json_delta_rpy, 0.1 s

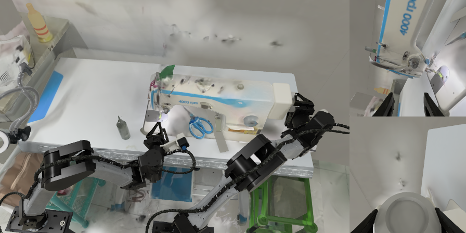R 482 -630 139, 98 4 -17, -17 0 -98, 74. L 338 -137 108, 100 0 -1, -1 -36 -93, 42. Camera -164 -241 931, 56 6 -83, 10 -99 0

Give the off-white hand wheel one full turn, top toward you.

{"right": {"rotation": {"roll": -0.1, "pitch": -1.1, "yaw": 0.1}, "grip": 0.67}}
